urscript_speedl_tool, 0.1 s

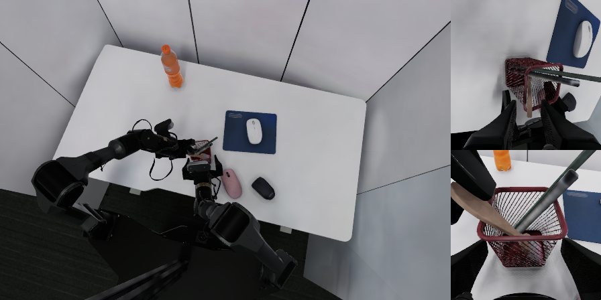R -88 1050 282, -9 48 87, 99 -1 11, 95. L -137 984 292, 52 85 6, 84 -52 15, 31. Camera 1105, 0 96 29, 100 0 0

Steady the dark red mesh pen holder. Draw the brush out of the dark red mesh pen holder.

speedl(in_tool([-0.001, 0.001, 0.013, 0.00, 0.00, 0.00]), a=5) # right
rq_move(12) # right
speedl(in_tool([0.001, -0.004, 0.011, 0.00, 0.00, 0.00]), a=5) # left
rq_move(178) # left
